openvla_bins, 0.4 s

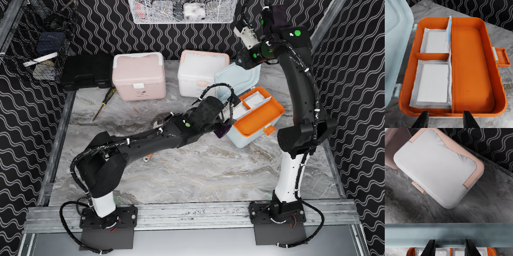R 172 -238 799, -36 -6 93, 82 -49 29, 31. L 137 -35 831, 68 -17 71, 56 74 -37, 39. Camera 897, 1 -46 -89

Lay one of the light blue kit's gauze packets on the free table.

128 128 128 128 128 128 72 129 128 128 128 128 128 104
